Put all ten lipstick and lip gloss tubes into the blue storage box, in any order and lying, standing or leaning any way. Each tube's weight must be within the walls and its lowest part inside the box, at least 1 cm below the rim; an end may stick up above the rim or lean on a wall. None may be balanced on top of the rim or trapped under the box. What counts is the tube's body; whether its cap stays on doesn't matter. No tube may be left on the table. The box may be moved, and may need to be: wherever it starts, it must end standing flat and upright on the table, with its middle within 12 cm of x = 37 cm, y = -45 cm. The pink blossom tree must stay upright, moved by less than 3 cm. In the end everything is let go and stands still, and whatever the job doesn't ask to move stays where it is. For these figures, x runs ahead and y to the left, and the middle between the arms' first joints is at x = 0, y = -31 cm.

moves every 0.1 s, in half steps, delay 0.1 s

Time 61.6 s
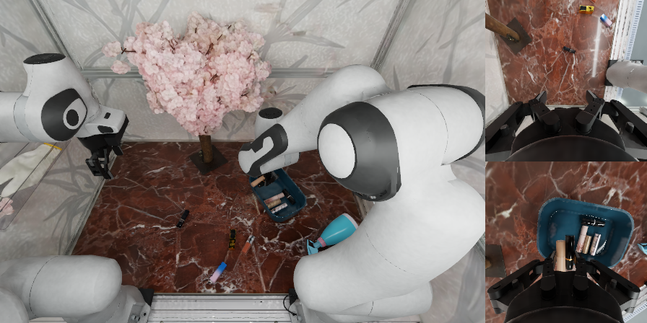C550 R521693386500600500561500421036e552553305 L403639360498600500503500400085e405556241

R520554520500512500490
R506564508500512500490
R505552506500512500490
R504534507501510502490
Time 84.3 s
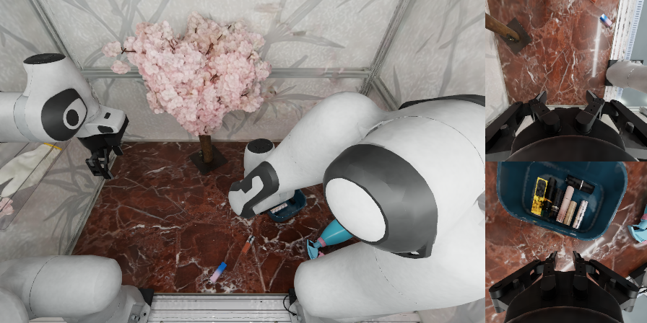C550 R511698352501600499575499434034e547549287 L403639360498600500503500400085e405556241

R482516439500484500500
R481518437500484500500
R489510462501492502500
R493508467501494502500
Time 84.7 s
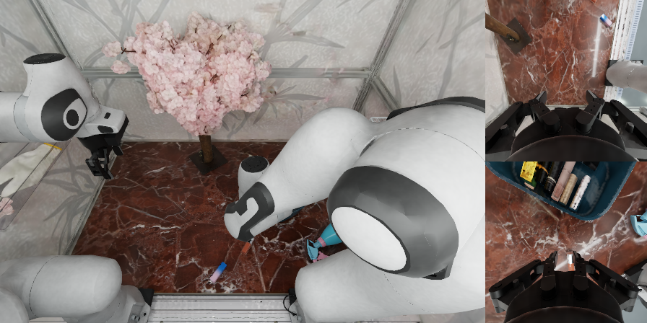C550 R508701341501600498581498442034e546549284 L403639360498600500503500400085e405556241

R491508468500492500500
R488512458500490500500
R492508475
R498508486501496502500
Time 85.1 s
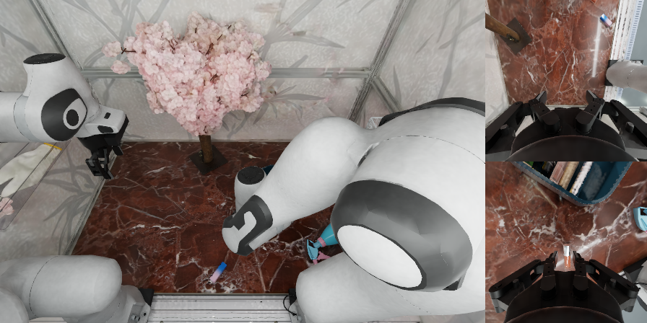C550 R506703335501600499584498446034e545549282 L403639360498600500503500400085e405556241

R498510486
R494512481500496500500
R494510484
R495508488
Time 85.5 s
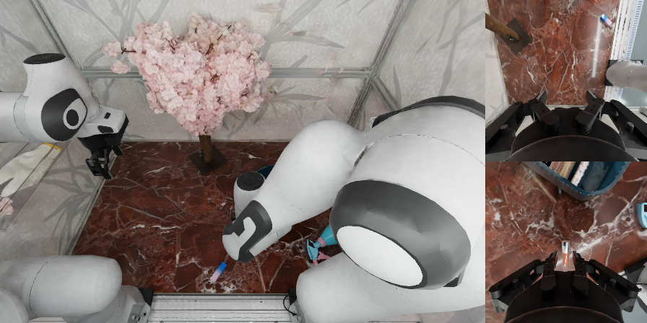C550 R505705331501600498586498449034e544549283 L403639360498600500503500400085e405556241

R498510488500498500500
R498510486
R497508487500496500500
R498504494
